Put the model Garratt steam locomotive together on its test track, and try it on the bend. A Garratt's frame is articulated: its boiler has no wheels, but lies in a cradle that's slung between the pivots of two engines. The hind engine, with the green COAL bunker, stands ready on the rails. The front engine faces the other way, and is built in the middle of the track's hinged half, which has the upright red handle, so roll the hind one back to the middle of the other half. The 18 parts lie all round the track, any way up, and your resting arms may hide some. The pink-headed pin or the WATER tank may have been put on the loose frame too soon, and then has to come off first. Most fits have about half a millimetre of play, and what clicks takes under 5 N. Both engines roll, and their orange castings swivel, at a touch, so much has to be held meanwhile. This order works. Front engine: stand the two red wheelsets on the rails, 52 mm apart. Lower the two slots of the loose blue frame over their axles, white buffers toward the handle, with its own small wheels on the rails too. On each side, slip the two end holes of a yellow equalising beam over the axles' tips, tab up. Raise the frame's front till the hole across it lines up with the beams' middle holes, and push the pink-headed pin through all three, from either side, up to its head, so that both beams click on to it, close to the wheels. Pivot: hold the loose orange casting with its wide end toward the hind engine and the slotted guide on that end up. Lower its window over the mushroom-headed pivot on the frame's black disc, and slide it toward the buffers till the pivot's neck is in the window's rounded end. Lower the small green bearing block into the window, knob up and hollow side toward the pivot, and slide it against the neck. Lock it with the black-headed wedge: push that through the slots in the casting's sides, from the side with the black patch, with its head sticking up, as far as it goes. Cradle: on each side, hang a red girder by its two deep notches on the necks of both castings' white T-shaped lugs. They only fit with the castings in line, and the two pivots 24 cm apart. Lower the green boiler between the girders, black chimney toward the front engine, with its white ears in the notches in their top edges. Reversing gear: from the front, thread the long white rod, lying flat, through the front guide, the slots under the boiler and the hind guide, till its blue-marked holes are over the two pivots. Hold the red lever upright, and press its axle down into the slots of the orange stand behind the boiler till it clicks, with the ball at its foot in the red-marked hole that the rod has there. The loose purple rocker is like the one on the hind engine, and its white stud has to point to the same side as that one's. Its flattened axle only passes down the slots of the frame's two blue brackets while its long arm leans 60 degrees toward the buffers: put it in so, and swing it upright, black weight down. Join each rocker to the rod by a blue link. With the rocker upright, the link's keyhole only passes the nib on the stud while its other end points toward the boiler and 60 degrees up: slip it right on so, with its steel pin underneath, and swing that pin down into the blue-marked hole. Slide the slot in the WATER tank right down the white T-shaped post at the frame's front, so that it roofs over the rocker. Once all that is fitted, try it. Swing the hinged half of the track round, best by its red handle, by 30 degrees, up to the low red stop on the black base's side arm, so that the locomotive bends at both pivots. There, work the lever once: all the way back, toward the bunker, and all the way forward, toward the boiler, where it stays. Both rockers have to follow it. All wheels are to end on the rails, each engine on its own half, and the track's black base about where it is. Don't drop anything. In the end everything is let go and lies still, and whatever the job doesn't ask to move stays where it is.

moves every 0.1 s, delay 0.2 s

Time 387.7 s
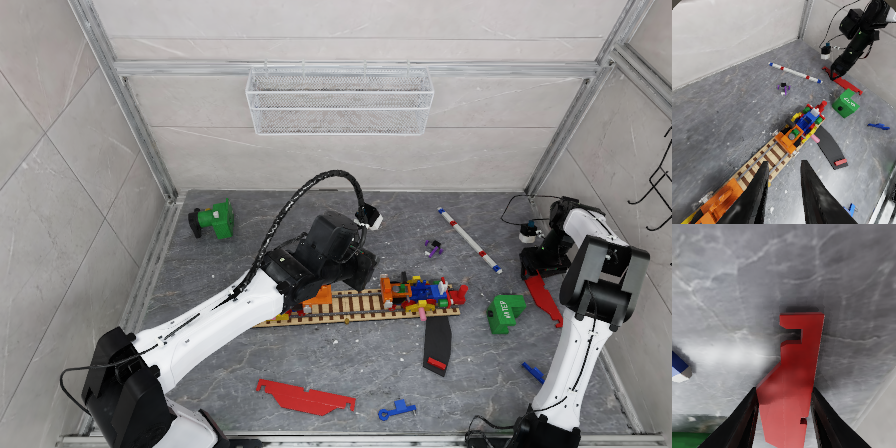C550 R635724388503600501600497509048 L515656359562558552572485432031

L496490489482530505500
L494490487482530504500
L493492484482530504500
L493494481481529503500
L495499480483525503500
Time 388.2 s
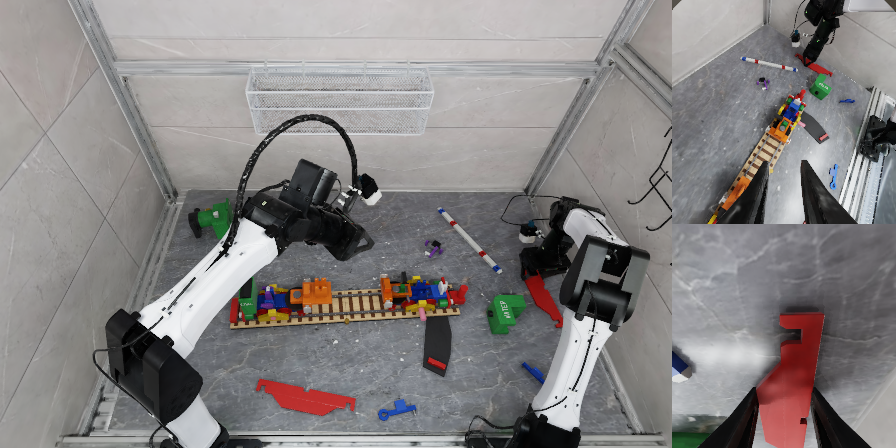C550 R635724388503600500600497509048 L512647364571566525550477416031

L496504478484520503500
L497507477486514502500
R500500499 L499506480489509501500
R500497499 L500506485491506500500
R500494499 L502504490493504499500
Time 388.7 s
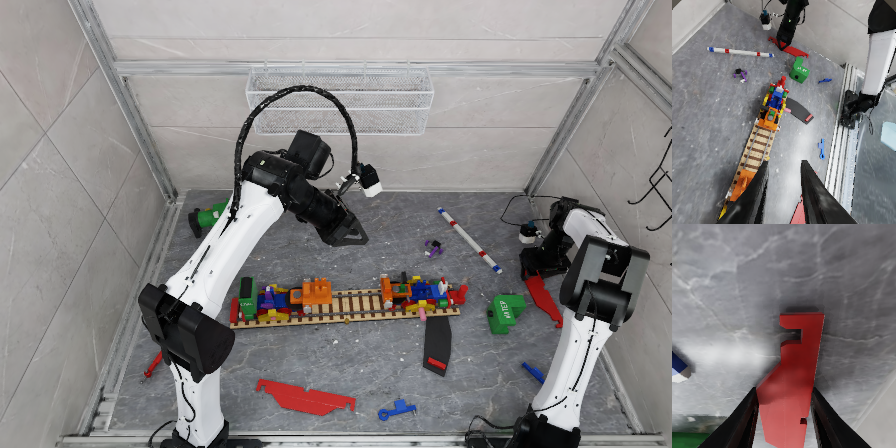C550 R635725388503600500600497509048 L510645362571570503534470411031

R499487499 L503503493493503499500
R499480499 L503503494493502499500
R497470494501499499490 L503503496495502499500
R495460492503498498490 L502502497496501500500
R491451486505496496490 L501501498
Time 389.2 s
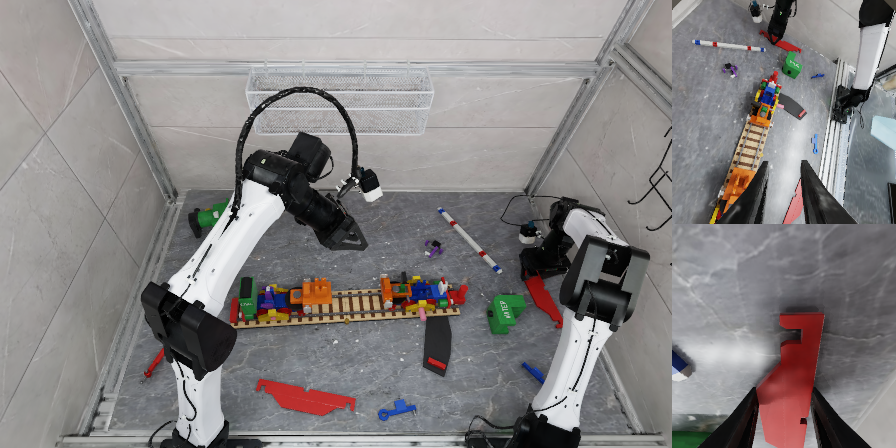C550 R634724387502600499600498509048 L510646360572570498531466411031

R487443481507493495490
R490452488507493495490
R487455491509491494490
R484460489509490494490
R485469488507491495490
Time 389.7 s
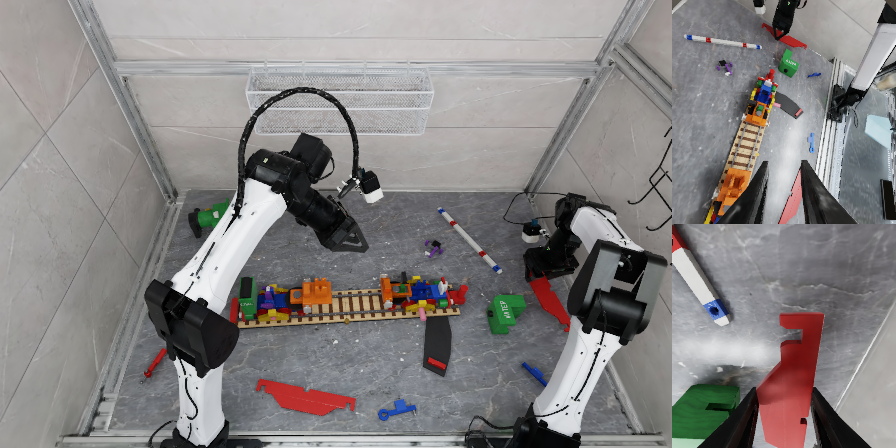C550 R630711380505600503599494514048 L511646359572569496530464412031

R483463492510490493490
R482460495513488492490
R484466495511490493490
R484465497511490493490
R485466498512490493490
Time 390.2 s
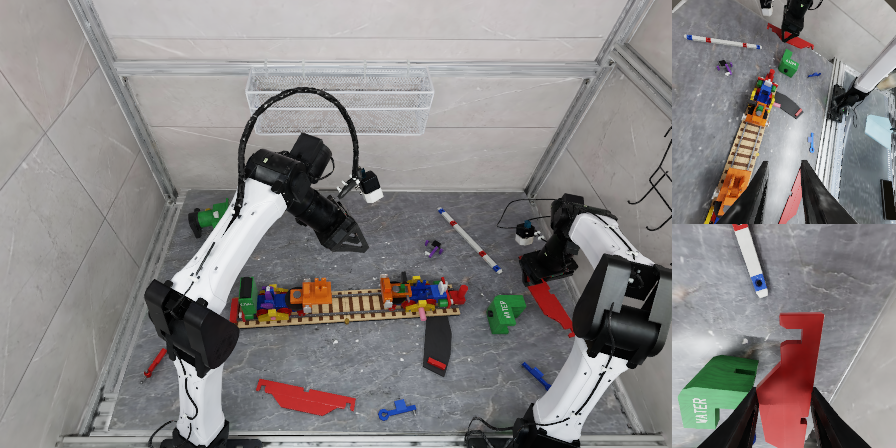C550 R621703372509599509596489525048 L511646359572569496530464412031

R478466492512488492490
R473462490513486491490
R480466497512489492490
R481466498513489492490
R479468496513488492490
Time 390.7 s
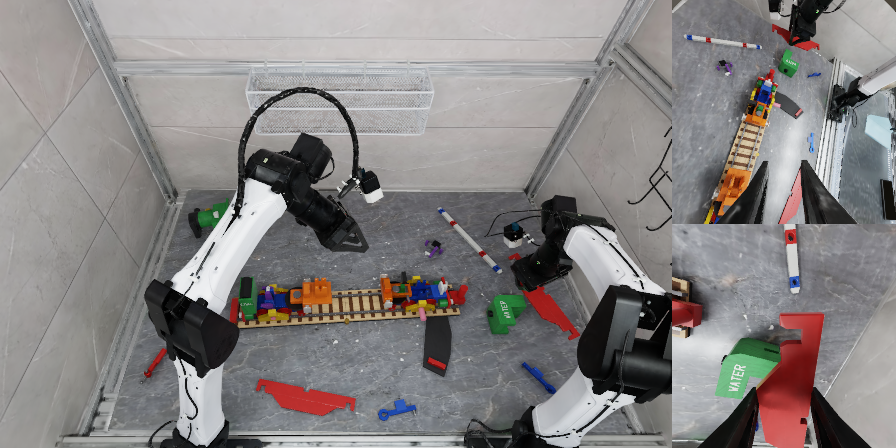C550 R611693366513597520590480538048 L511646359572569496530464412031

R483474495511490493490
R478469496513489492490
R476467497514488492490
R482473498511491493490
R478470498513490493490
